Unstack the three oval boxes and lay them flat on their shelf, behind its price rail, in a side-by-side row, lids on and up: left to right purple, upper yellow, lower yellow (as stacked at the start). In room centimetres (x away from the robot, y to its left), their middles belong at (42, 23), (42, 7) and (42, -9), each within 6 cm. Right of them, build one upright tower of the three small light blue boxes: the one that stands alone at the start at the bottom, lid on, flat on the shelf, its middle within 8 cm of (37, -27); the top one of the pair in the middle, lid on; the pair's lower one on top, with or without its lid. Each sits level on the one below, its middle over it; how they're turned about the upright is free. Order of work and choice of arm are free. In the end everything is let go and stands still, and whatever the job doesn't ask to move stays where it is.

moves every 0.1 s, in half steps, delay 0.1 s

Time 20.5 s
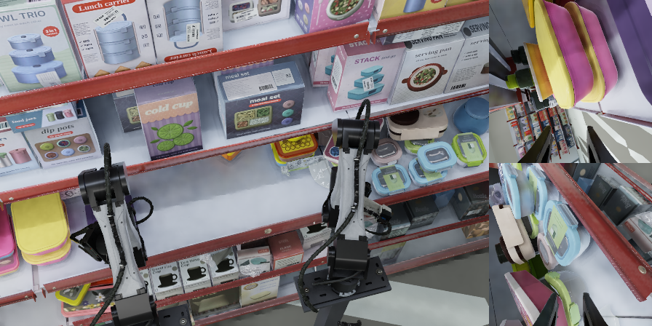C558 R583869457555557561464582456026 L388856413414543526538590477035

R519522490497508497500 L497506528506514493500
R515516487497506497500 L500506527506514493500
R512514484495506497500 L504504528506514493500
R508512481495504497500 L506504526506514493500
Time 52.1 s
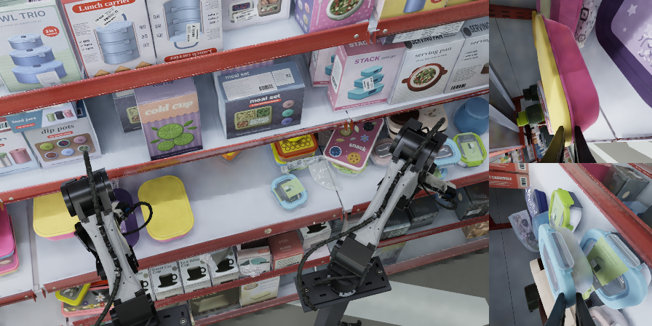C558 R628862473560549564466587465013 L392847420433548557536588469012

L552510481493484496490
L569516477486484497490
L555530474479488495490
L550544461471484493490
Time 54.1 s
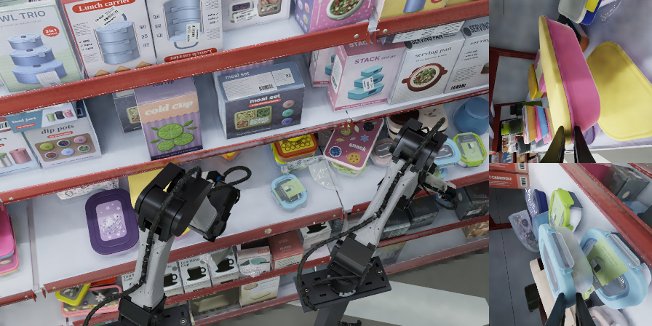C558 R628862473560549564466587465013 L453843436442552563555582483011

L493524441464486549490
L508524450467488552490
L492514447467492552490
L490508446469494552490
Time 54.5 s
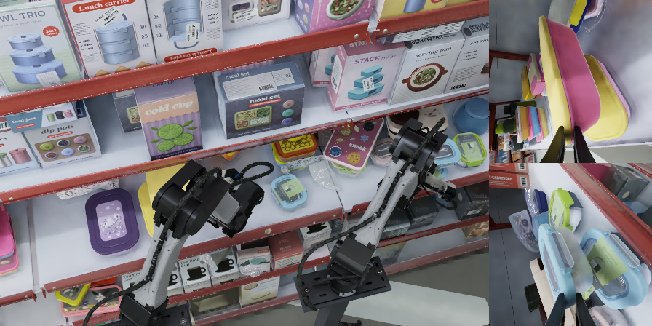C558 R628862473560549564466587465013 L465846438442554561557580483011

L490504448470492557490
L503508460472492559490
L486502454472494559490
L487496452471496561490
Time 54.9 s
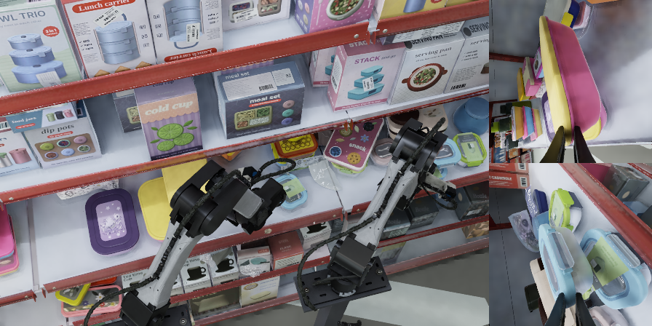C558 R628862473560549564466587465013 L476849441441554560559580486011

L482492455473496563490
L498494465472498565490
L477488460472500565490
L480490456472502565490
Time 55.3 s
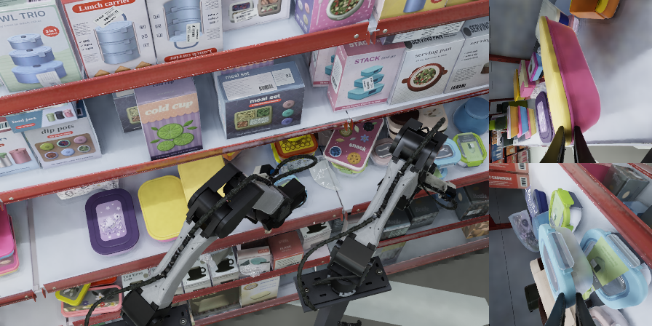C558 R628862473560549564466587465013 L488851443440554559560579488011

L481494459474500568490
L497500469476500568490
L482520465476502568490
L457526455473504570490
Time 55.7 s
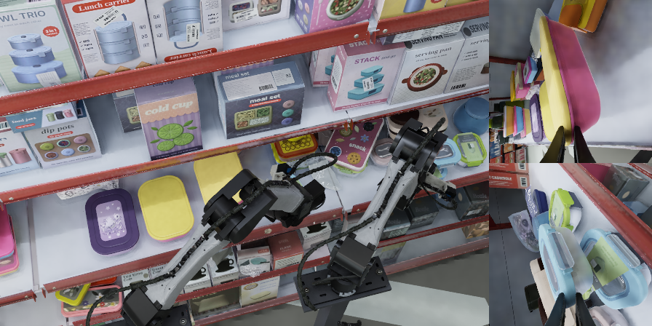C558 R628862473560549564466587465013 L499855445439554559560579490011

L433528451471504571490
L429524454471506569490
L431510461474506566490
L433500463475506564490
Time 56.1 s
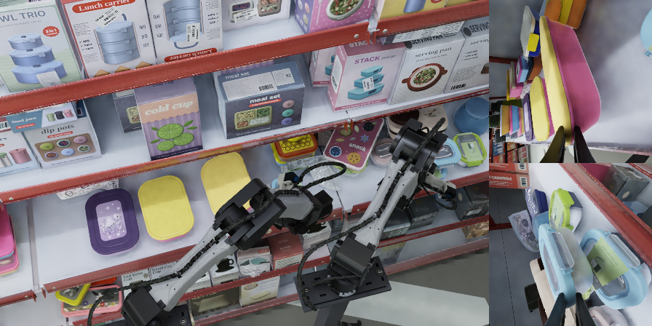C558 R628862473560549564466587465013 L502865444437553557558581489011

L434494466477506562490
L431492463475508564490
L427492460475508564490
L427494460475508564490
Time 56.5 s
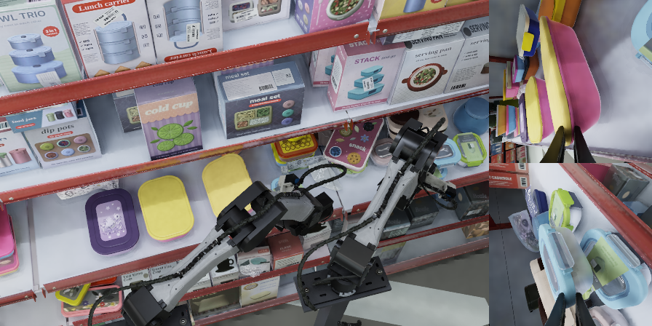C558 R628862473560549564466587465013 L503868445437553557558581490011

L429496463475508564490
L431500461473506561490
L430498459471506561490
L428496456472506559490
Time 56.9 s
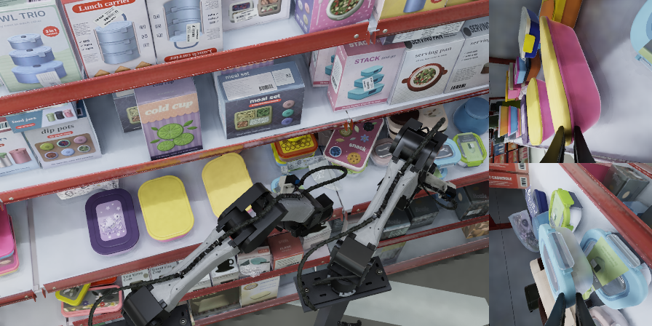C558 R628862473560549564466587465013 L503869446436550558556582491011

L427494454472506559490
L429494454470506557490
L429494454470504557490
L427496454470504557490
L429494454470504557490
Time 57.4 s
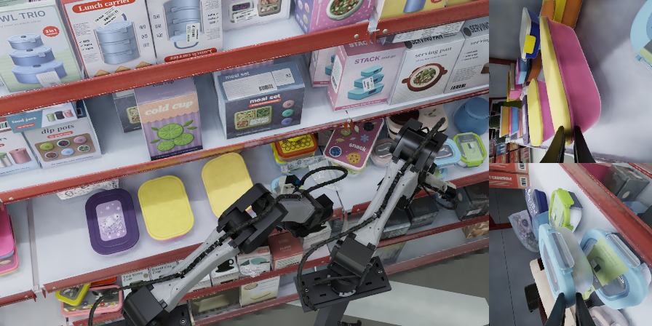C558 R628862473560549564466587465013 L502869446435548559554583491011

L436488456470502550490
L444484458471502545490
L450480461472500539490
L455478465473500535490
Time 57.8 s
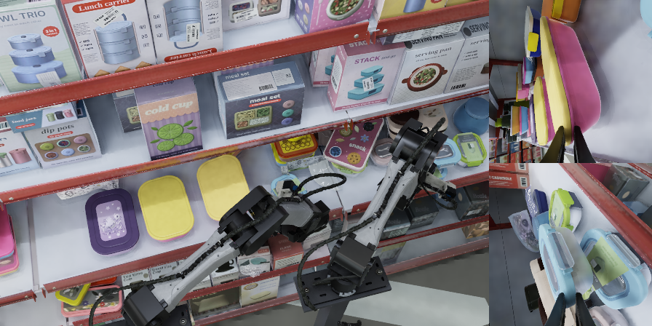C558 R628862473560549564466587465013 L499871444432544559547587489011

L460476468476500533490
L464476471476502531490
L469474474479502528490
L474476479482502524490
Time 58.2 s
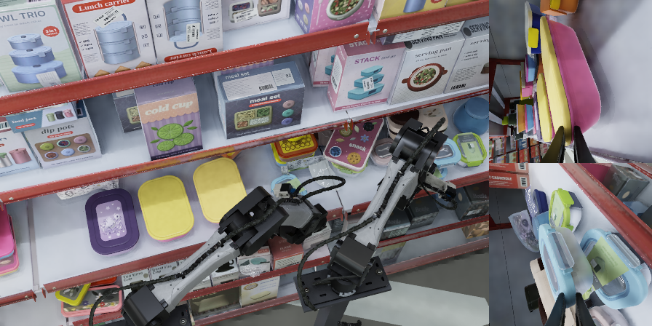C558 R628862473560549564466587465012 L497871442430543557543589486011

L476476482484502523490
L479480483485502519490
L482482488488502516490
L488484491491502512490
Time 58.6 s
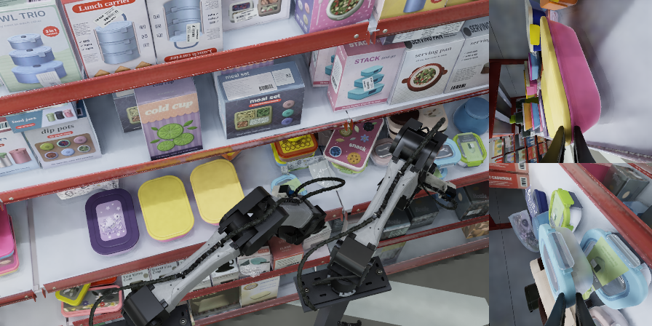C558 R628862473560549564466587465012 L495870441428542555538591482011

L493486494494500509490
L498486500
L501488502
L505492505
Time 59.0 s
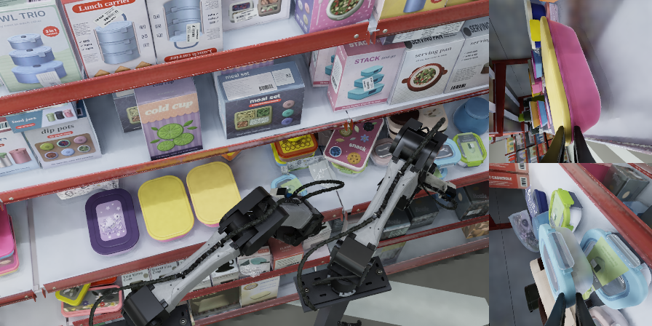C558 R628862473560549564466587465012 L493869439426540554533592477011

L509494506
L509494506
L507496506
L503498503
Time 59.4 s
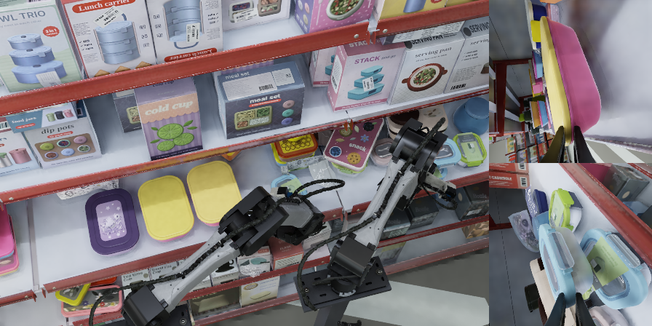C558 R628862473560549564466587465012 L493868440426540554533592478011

hold
hold
R486490489500490500490 L502514500
R473480477498480500490 L502528500
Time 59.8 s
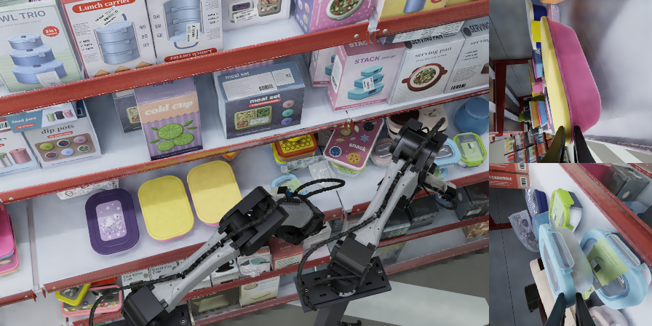C558 R628862473559549564466587465012 L494868440426540554534592478011

R455464463498468500490 L500536500
R444452458499458498490 L493546494497502503490
R453458474501462496490 L486548489494502507490
R448456477503456497490 L486542489494502507514
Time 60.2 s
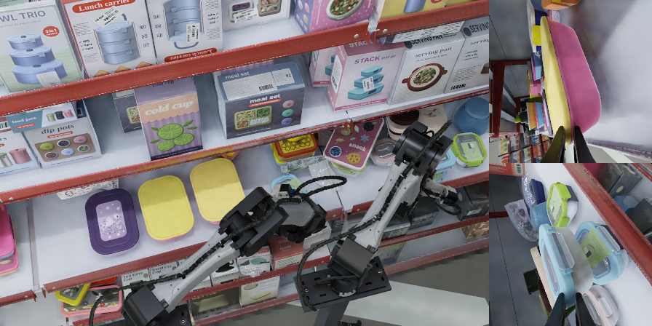C558 R623857466550552569468585459012 L495869441427541555536591480011

R438456475503450497490 L490534491497502505510
R442466474500456498490 L493528494497500503508
R437468473500454498490 L490534489493498503514
R424472474498448500490 L489538485491498502515
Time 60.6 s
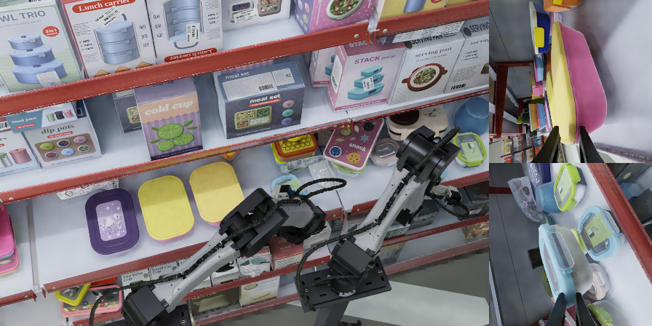C558 R618850462538550578477587456012 L495869442427538557534592482024

R426486472496456501490 L484538482491498502508
R418492472498454501490 L496514466491498502500
R408496472497450503490 L507490452494498499500
R416504474497456505490 L513484456495496497500
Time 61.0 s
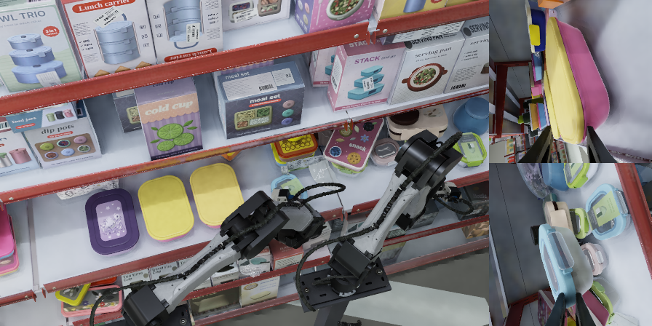C558 R610844458523549584487587453012 L494872440426537556531593480035

R411502477497454503490 L493466453493496494500
R406504480500452502490 L473446457493494488500
R409508476499456504490 L468444464493494484500
R411508477499458506490 L469446482498494475500
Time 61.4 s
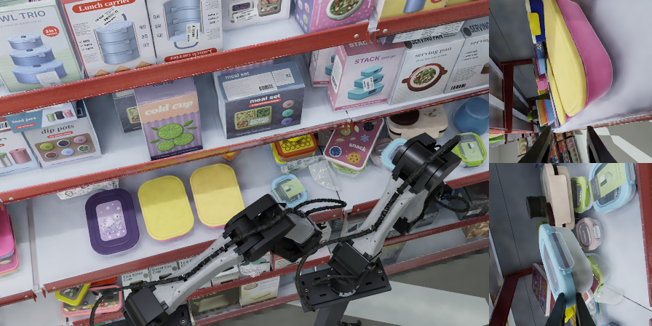C558 R599843455507549587496587451012 L490869430425536556525593474035

R412506479501458504490 L465456492498494473500
R409504478501458504490 L446460487494494474500
R422506482499464506490 L464474496495494476500
R421506479499464506490 L464478496495496476500
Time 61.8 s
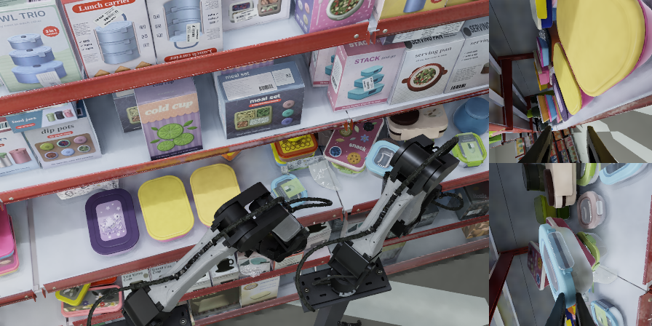C558 R591842453494549587504587451012 L480861426426540554528592471035

R414506480501462506490 L462478495497498477500
R401508475498456508490 L442472484493498478500
R415510476498464508490 L462476497497496479500
R415508478498462508490 L465480502499496477500
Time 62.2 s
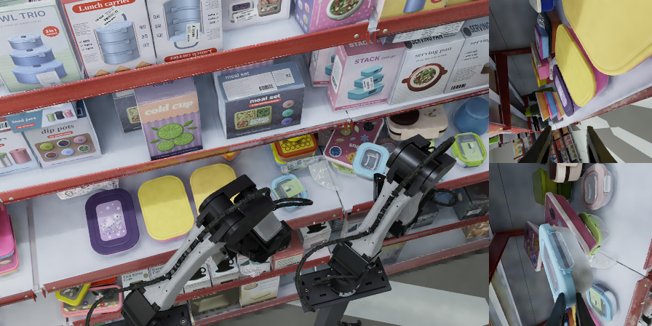C558 R583842451482549586511587453012 L470856422427544552531590468035

R413510475500462508490 L461486499499498477500
R404510473498456510490 L440482486496498481500
R416510474497464512490 L458486496498498481500
R419514479497464512490 L463488501503498480500
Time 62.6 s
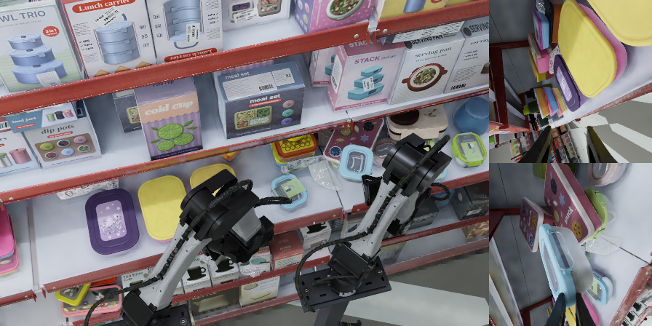C558 R575842450470549582519587455012 L459853419427547550534588467035

R418520481497462512490 L459492501503498480500
R412524481497458512490 L440488492502496484500
R427524481497464512490 L457490500502496484500
R428532481495464513490 L460492505506498483500
